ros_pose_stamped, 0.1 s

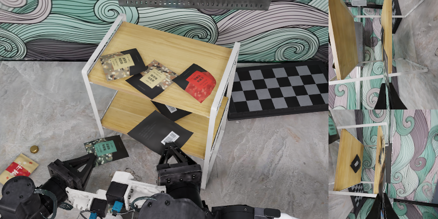R 193 -13 372, 97 17 -17, 17 1 99, 3. L 270 164 193, 80 -59 -12, -12 5 -99, 3. Camera -126 0 924, 59 0 -81, 0 -100 0
right_pose: {position: {x: 0.1933, y: -0.0127, z: 0.3719}, orientation: {x: 0.496, y: 0.582, z: 0.497, w: 0.411}}
right_gripper: {position: 0.0029}
left_pose: {position: {x: 0.2703, y: 0.1639, z: 0.1928}, orientation: {x: -0.345, y: 0.665, z: -0.595, w: 0.289}}
left_gripper: {position: 0.0031}

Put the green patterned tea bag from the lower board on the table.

right_pose: {position: {x: 0.1774, y: -0.0379, z: 0.3406}, orientation: {x: 0.492, y: 0.609, z: 0.477, w: 0.400}}
right_gripper: {position: 0.0000}
left_pose: {position: {x: 0.2618, y: 0.1790, z: 0.1763}, orientation: {x: -0.344, y: 0.684, z: -0.580, w: 0.278}}
left_gripper: {position: 0.0000}
